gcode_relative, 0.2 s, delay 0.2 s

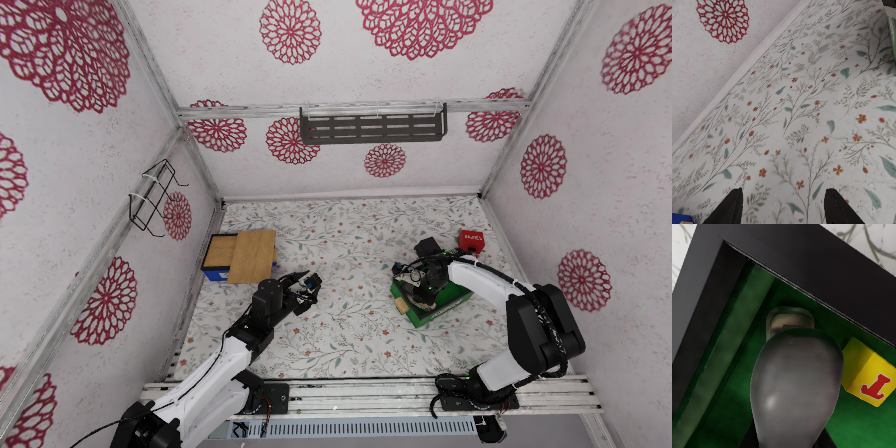R 267 -194 49, 8 13 -99, 82 -57 -1, 26. L 273 139 159, 75 -54 -38, -66 -58 -47, 52. Camera -115 52 888, 64 1 -77, -2 -100 -3

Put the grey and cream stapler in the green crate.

T1 G91 G1 X-0.5 Y0.3 Z0.4 A0.0 B0.0 C0.0 S14.8
T2 G91 G1 X0.0 Y0.0 Z0.0 A0.0 B0.0 C0.0 S52.2
